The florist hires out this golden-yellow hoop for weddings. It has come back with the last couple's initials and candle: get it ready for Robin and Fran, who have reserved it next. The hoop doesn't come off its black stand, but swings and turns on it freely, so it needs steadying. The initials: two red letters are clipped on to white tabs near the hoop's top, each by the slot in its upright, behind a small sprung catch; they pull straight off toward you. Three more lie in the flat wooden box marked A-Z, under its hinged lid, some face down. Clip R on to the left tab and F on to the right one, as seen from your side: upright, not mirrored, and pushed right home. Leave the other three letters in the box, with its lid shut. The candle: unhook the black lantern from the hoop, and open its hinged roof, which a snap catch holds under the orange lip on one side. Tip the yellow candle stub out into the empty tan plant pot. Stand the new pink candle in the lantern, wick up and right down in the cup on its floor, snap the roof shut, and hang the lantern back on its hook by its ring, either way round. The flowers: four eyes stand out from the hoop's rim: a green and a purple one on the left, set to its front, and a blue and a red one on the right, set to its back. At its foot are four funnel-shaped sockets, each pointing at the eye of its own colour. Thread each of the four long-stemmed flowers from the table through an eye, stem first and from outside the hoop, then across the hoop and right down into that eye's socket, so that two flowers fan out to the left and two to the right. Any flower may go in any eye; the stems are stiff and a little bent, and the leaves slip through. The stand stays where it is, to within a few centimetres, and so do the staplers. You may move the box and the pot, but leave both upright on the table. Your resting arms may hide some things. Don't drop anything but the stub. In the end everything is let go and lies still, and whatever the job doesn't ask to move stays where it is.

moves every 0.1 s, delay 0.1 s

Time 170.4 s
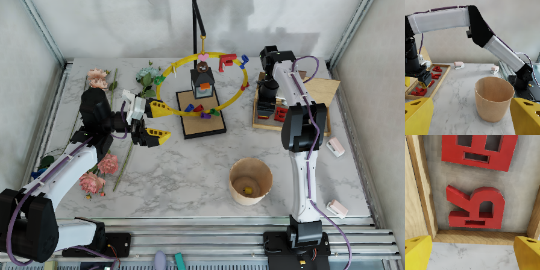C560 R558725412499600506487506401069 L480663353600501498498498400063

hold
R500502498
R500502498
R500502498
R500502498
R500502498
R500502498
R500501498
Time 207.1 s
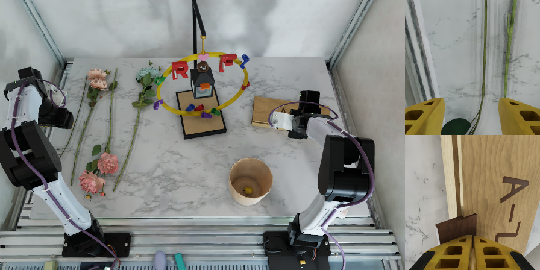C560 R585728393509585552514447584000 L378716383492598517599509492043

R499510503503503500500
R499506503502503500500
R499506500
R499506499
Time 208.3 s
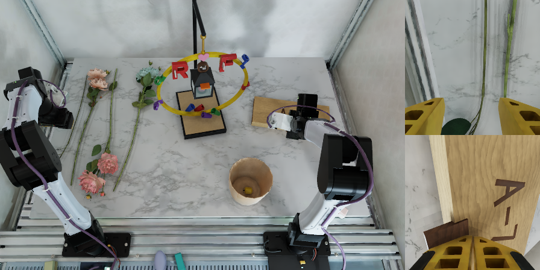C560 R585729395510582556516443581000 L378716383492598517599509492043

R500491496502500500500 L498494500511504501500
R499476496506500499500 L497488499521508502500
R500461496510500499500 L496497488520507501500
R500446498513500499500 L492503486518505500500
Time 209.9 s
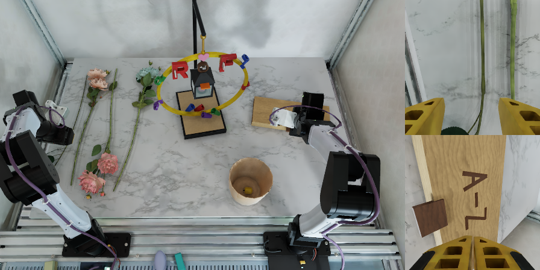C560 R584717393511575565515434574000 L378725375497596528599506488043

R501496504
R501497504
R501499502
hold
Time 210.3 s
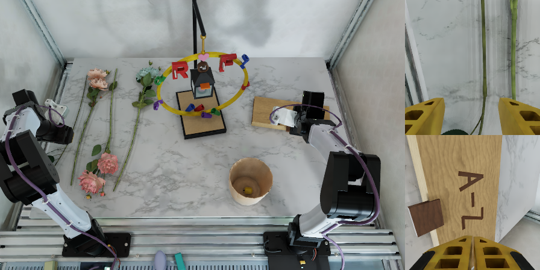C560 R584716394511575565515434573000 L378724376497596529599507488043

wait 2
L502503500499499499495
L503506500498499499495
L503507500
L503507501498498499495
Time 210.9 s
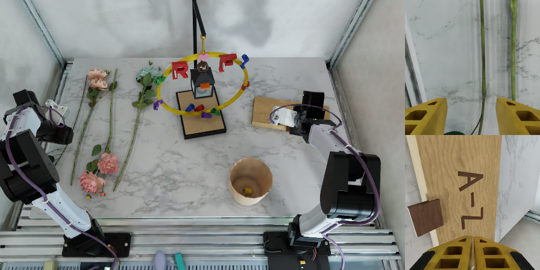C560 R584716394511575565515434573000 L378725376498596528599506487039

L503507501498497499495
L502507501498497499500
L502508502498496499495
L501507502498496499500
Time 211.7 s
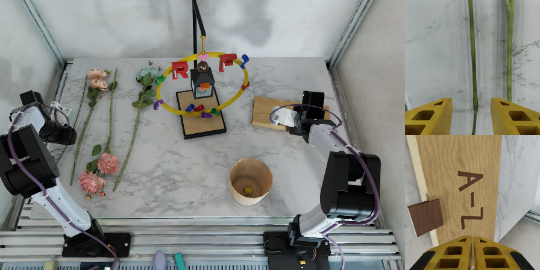C560 R584716394511575565515434573000 L380730377500597524599503487030

L501507501498496499500
L500508501498496499500
L500506501498497500500
L500507501498497500500
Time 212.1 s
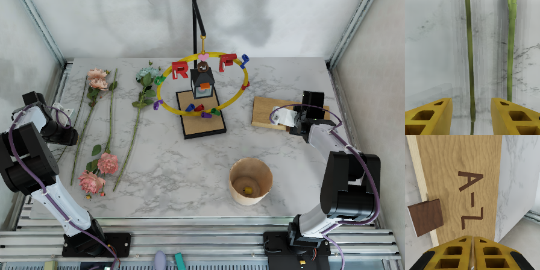C560 R584716394511575565515434573000 L380733377501597522599501488030

L500507501498497500500
L499506501498497500500
L499507500497497499500
L499508500497497499500
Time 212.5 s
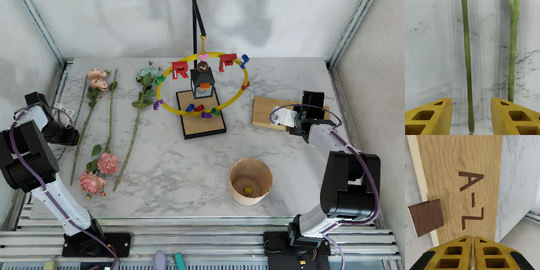C560 R584716394511575565515434574000 L381735378502598521599500488030

L499507499497497499500
L500508497497497499500
L500508498497497499500
L500506498497497500500
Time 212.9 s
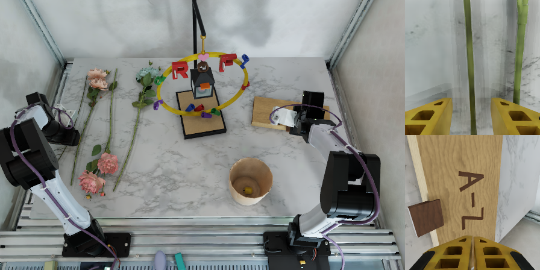C560 R584716394511575565515434573000 L380737378503598520599499488030

L500504498498497500500
L501504496498497500500
L501504496498497500500
L501504496498497500500
L501504495497497500500
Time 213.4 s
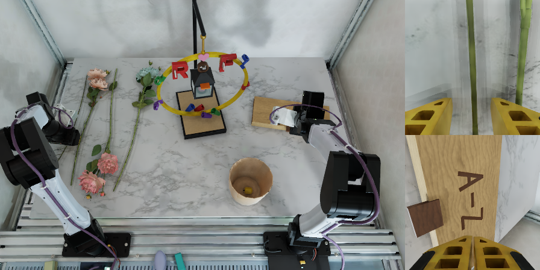C560 R584716394511575565515434573000 L380737379503598520599499488030

L501504495497498500500
L501504495
L500500500500500500500
hold
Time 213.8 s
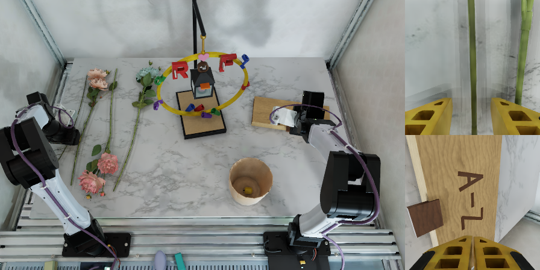C560 R584716394511575565515434573000 L380737379503598520600499490030

L500499500
L500498500
L500497499
L500496499
L500496499
L500496499500500500470
L500496500500500500470
L500496500500500500490
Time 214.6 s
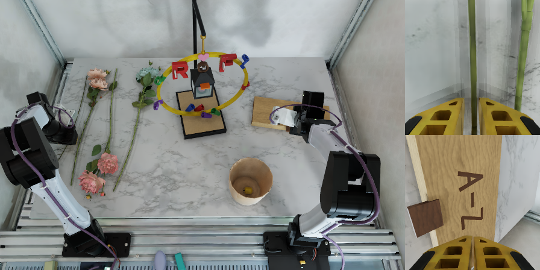C560 R584716394511575565515434573000 L380737379503598520600499490007

L500496500
L500496500
L500496500
L503488494498500499497
L506479487495500497497
L503464494498500499497
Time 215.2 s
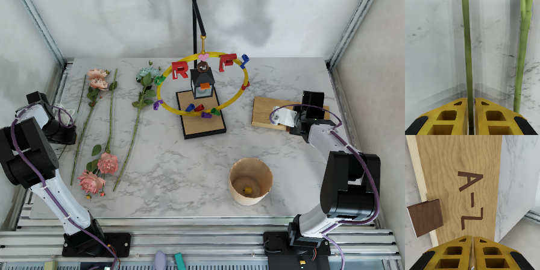C560 R584716394511575565515434573000 L380737379503598519600499490004

L498452503502500501497
L498459504504500502497
L500471501503500502497
L503486494
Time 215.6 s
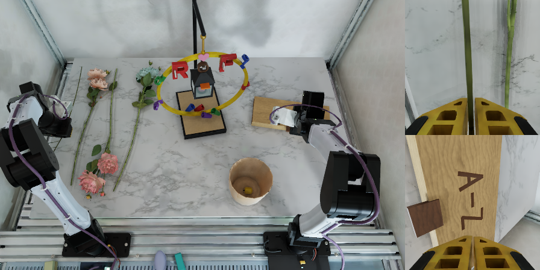C560 R584716394511575565515434573000 L379726381502598520600499490004

L503493494
L501493496
L501492497
L500493498
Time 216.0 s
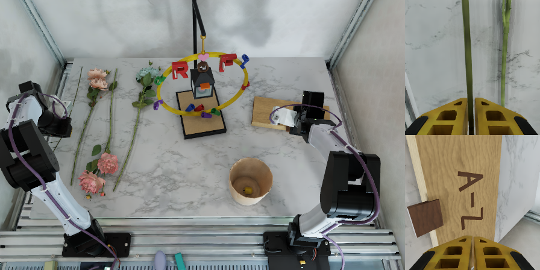C560 R584716394511575565515434573000 L380726380503598519600499490004

L500493499
L500496499
hold
hold
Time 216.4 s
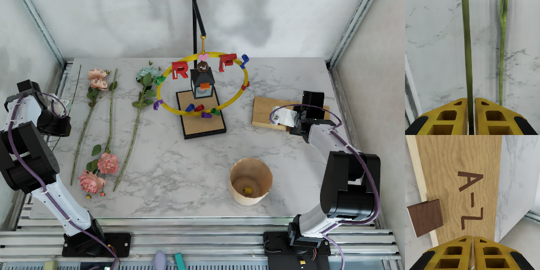C560 R584716394511575565515434573000 L380723380502598520600499490004

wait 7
R470476507515486506514 L519479496503495492497
R441452514529473512509 L537458492506490484497
R423438508537464515514 L551441493510491482497
R416430500539460515507 L560435496513493481497
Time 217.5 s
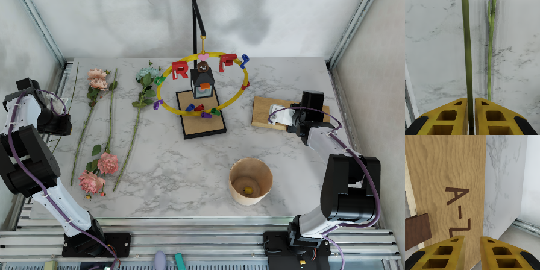C560 R577710397500566575510425565012 L385717378505597523600496495004

R421428492538460513515 L565442498512497481497
R424429486537460511510 L568449498511500481497
R426429479537460509514 L569454498510502481497
R428428473537460508510 L570454498510504482497
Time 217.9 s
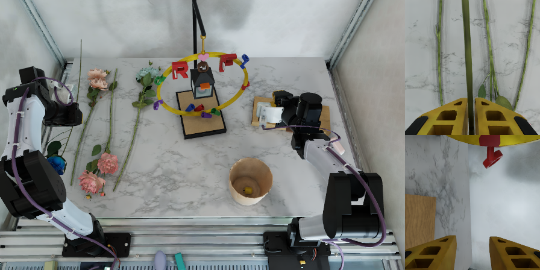C560 R556691398465534587502407537029 L403697377517592537599484496004

R430428467537461506515 L571453497510505481497
R433429462538461505510 L571452496510506481497
R435434457537462503514 L570449496511507480497
R438439456537462502510 L569444496512508479497
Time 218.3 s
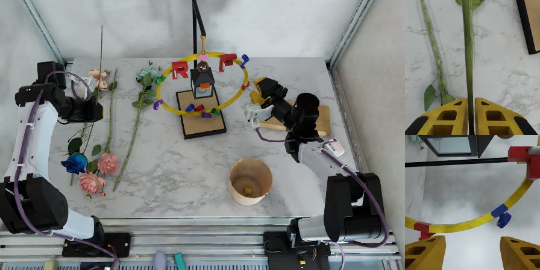C560 R536671392434501575501400502048 L425684374531585542595471487004

R439444457536463501510 L567439495513509478497
R441443458536464501506 L567435495514510477497
R442444458535464501500 L566433495516512476497
R443447459534465502500 L566429496517513475497
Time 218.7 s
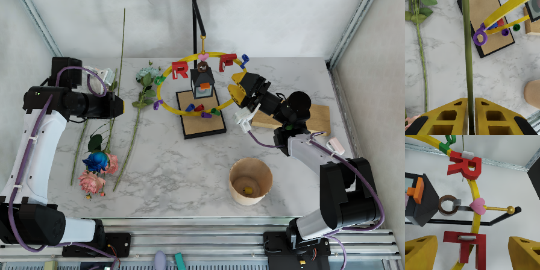C560 R517655383413479544507405469060 L446670370549574546587458475004

R441456471528469502500 L566426497519516474497
R439464482522474501500 L566423496521518474497
R445471483514481501500 L564429491519519476497
R452476480508486500500 L562435486518521479497
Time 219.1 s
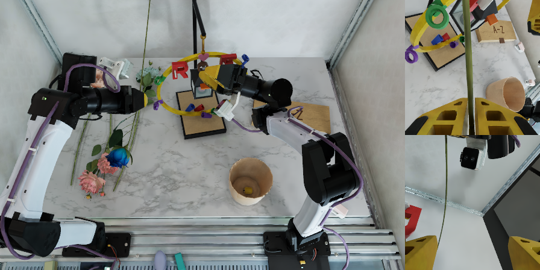C560 R497639377406468506523421443060 L466654365569557544572445458004

R471489485503492499500 L542449492515515484497
R484499495499496498500 L524461500512509488497
R493510505495499496500 L511472506510504491497
R495512507493499496500 L507475507509503493497
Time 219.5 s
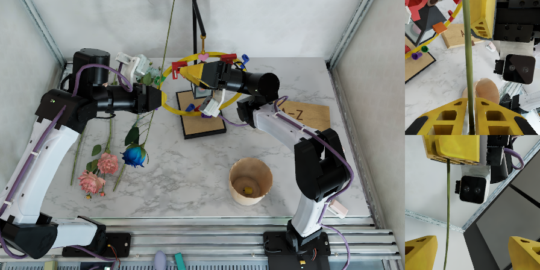C560 R489631370407465493531429437060 L477646360580547538560441446004

R496511507493500496500 L506476507509503493497
R496510507493500497500 L506477507509503494497
R497509506494500497500 L506480506508503494497
R498507505496500498500 L504485506507502496497
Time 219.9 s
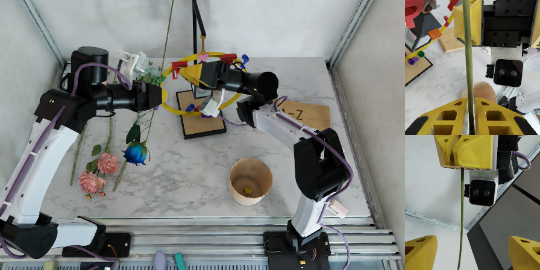C560 R488633372406467494530426439060 L478642361582543538557441443004

R499505503497500499500 L503493505504501498497
R499503501 L501497505
L500500504
L500503503
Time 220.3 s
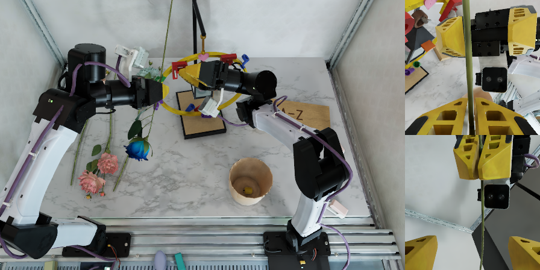C560 R487634373405468495529424442060 L479639361584538539554442439004

L499504503
L499504502
L499503501
L499502500
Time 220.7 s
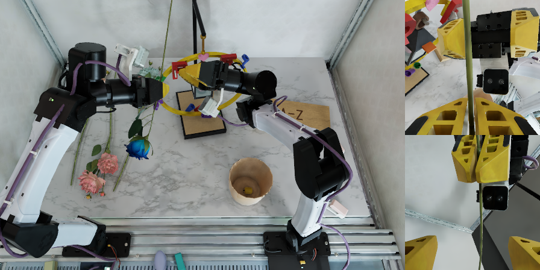C560 R487634373405468495529424442060 L479639362584538539555442439004

L499502499
L499502499
hold
L499502499
L499502500
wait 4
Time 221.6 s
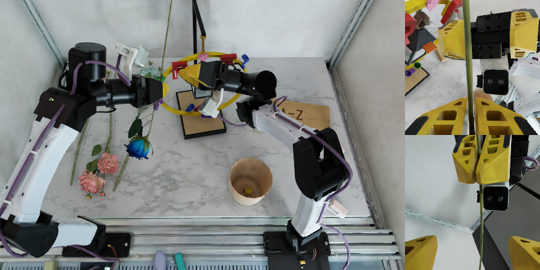C560 R487634373405468495529424442060 L479639362584538539555442440004

hold
R490496501500501498494
R479493503501502497494
R472486499503501498490
R470475496507501500493
R474475496507502501495
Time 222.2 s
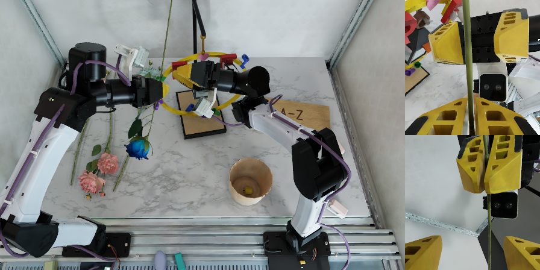C560 R483635373404471495527421445052 L479639362584538539555442440004

R477479499506502501500
R480483499505502501500
R481484498506501501500
R487485497506501502500
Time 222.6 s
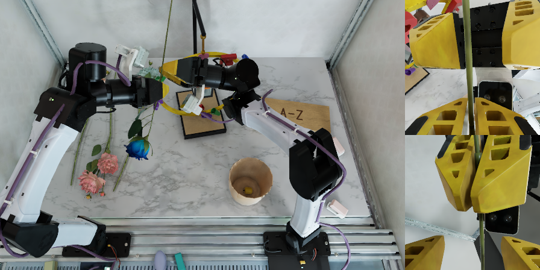C560 R474630371404471493527423443047 L479640362584539539555442440004

R493486497506501502500
R497487498505501502500
R499487499505501502500
R499487498506501502500
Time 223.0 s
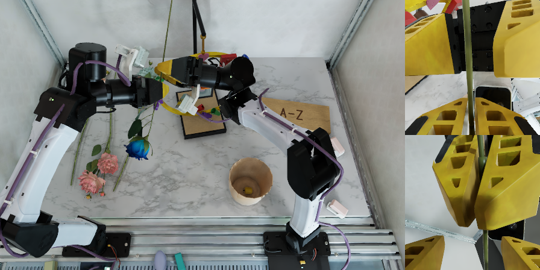C560 R472630371404472493527422443047 L479640362584539539555442440004

R499486498506501503500
R499488498505501502500
R499493498503501502500
R499498499
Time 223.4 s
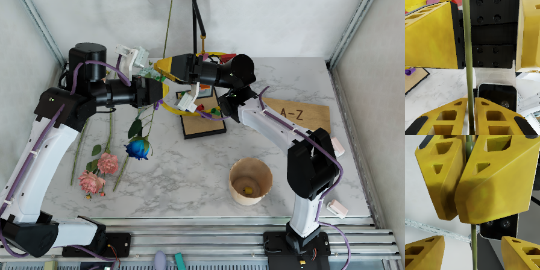C560 R472627371405470493528425440047 L479640362584539539555442440004

hold
hold
hold
R500501500500500500460
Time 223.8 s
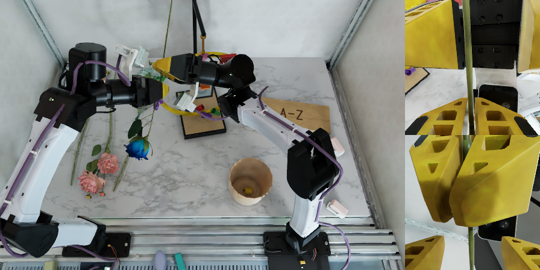C560 R472627371405470493528426439047 L479640362584539539555442440004

R500501499500500500460
R500501499500500500476
R501500499500499500495
hold
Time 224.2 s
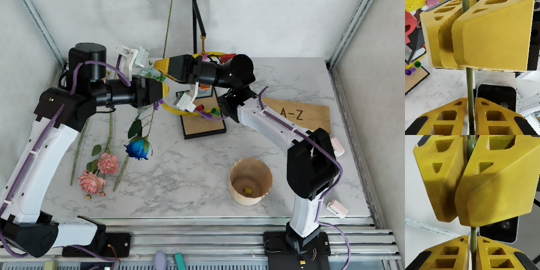C560 R472627371405470493528426438004 L479640362584539539555442440004

hold
hold
hold
hold
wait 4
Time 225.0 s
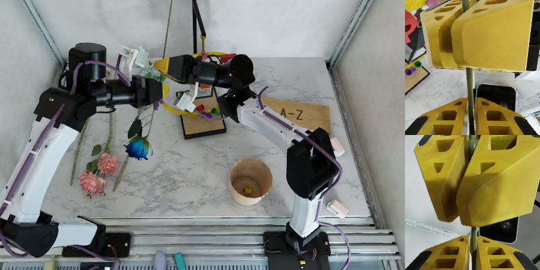C560 R472627371405470493528427438004 L479640362583539539555442440004

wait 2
L501500500500501500537
L501500500500501500537
L501500500501501500523
R500499500503502500497
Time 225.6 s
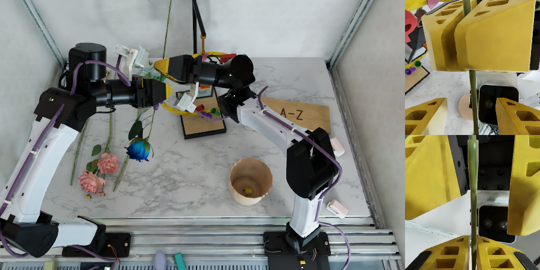C560 R472627370405470492529425441004 L479640362583539539555442440039

R500499500503502500497
R500499501503502500497
R501499501503502500497
hold
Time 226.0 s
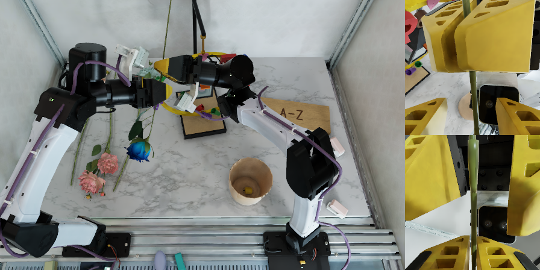C560 R472627370405470492529425440004 L479640362583539539555442440039

L491495495502497499500
L481491491504494498500
L472486486506492497500
L468479482508491497500
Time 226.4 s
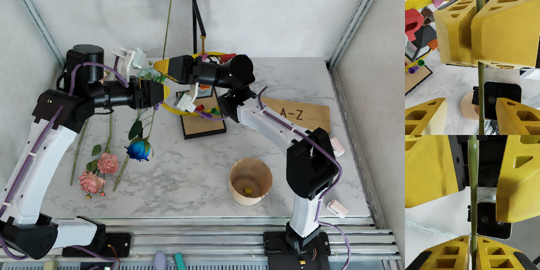C560 R472627370405470492528426439004 L476640362582539541557442441039

R523497508486499496497 L468476481510491497500
R545496517473498492497 L469480482509491497500
R565491522465500493497 L480490488505494498500
R574485521462503495497 L491495493502497499500
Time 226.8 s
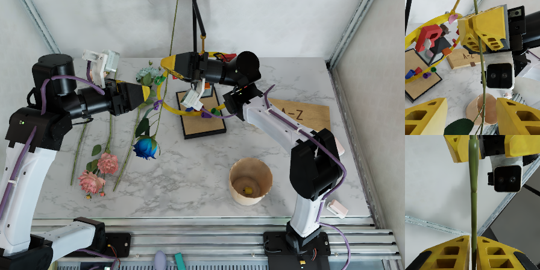C560 R479627375404473497524418448004 L466634357578532554562446442039

R566485515461503499497 L499499496
R558488513459502501497 L500500497
R551493514458503504497 L492506518509480505505
R548496515457503506497 L483512539519460512505
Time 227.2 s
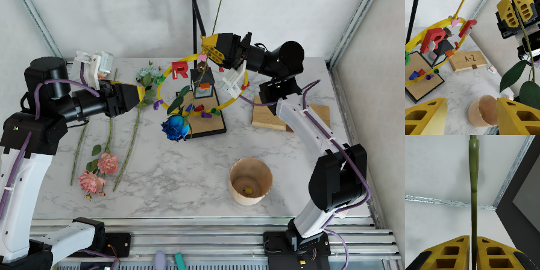C560 R502619381404474514521406473004 L464633357576531556563448443040

R545496515458504509497 L486518541524452512507
R543493515459505512497 L486511539528451508500
R542493515460507515497 L485512534529451502507
R542493516460508517497 L485512529530451498505
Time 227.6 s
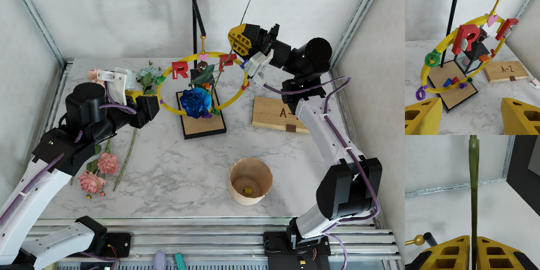C560 R517615385408475529528404504004 L468649364551532580585470458049

R542494518461508519497 L485523523529454499507
R541495519462509520497 L484529520528456500505
R541497520463509522497 L481530521525458502500
R541497519465510523497 L480524521523461503500
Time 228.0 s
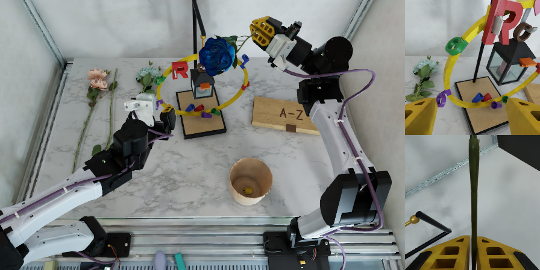C560 R529612390416473547544415531004 L470669370518517597598488484056

R542498518467510525497 L486523525519470505500
R543498517468510526497 L494530528513478507500
R543500517469511526497 L489517533509483504500
R544502517470511527497 L480500537508485500500
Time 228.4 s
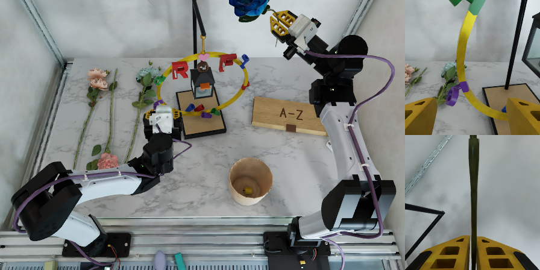C560 R542611395427474563563438547004 L471687380492506599600504507056

R544504517472512527497 L479481528508488495500
R545503515473512528497 L489475516508493493500
R545503514475513528497 L498483504506497495500
R546502512477513528497 L500490501503498497500
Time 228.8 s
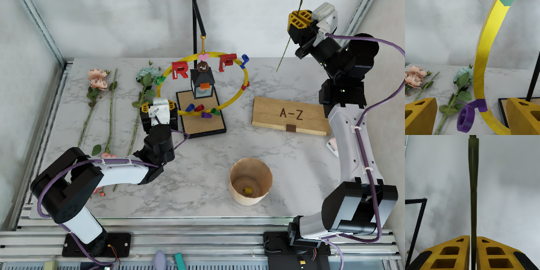C560 R555615402443479579581470551004 L465687388482502598598504518056

R546500510480514528497 L500492509503499497500
R546499508482514528497 L500494518502500498500
R545501508483515529497 L500495522
R545503508484515529497 L498497524
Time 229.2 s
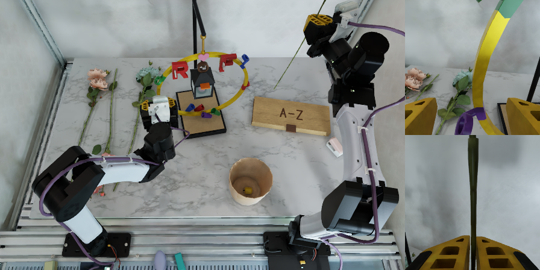C560 R569621406460488591591503540004 L465685390481501598598503519056

R546507510484515529497 L499497521501501499500
R547510511485515529497 L501497519
R546516515486515530497 L503498513
R545523519486514531497 L504499508
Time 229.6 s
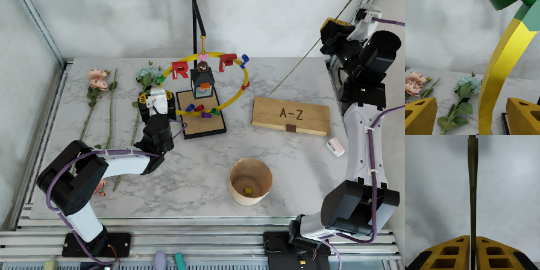C560 R583625408478497597592533522004 L463685396479500598598502521056

R545528523487513531497 L505500505
R545528524488513531497 L505500504
R541528529491512527497 L503500504500501499460
R536528534493511523497 L501501502499500499460
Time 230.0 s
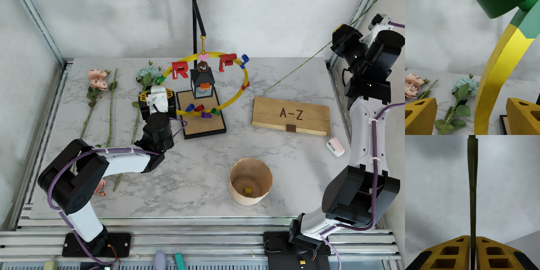C560 R595635413490509599582557503004 L463684397480500598598501520056

R521519536497507516497 L500502501499500500463
R509510535500505510497 L498503500499499500482
R498497532503502506497 L498502499499499499489
R490489532505500503497 L496500499500498498489
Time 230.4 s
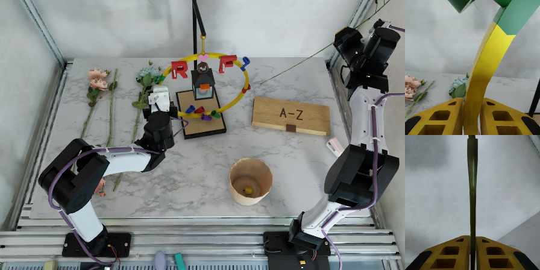C560 R604647423498519598569571488004 L465684398483500599599504517011

R488487524506498501497 L495500499501497497489
R492490516505498501497 L495499499501497497490
R498492509504499501497 L495500499501497497490
R500491508505500501497 L495500499501497497490
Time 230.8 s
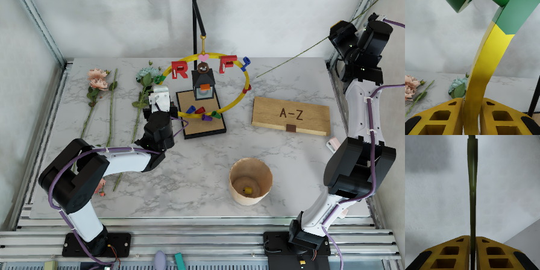C560 R601646428497518598569572489004 L465685398484500599599504516011

R500491508505500501497 L495500499501497497490
R500491508505500501497 L496500499501497498490
R499491507505499500497 L496500499501497498490
R499490505505499500497 L496499499501497498490
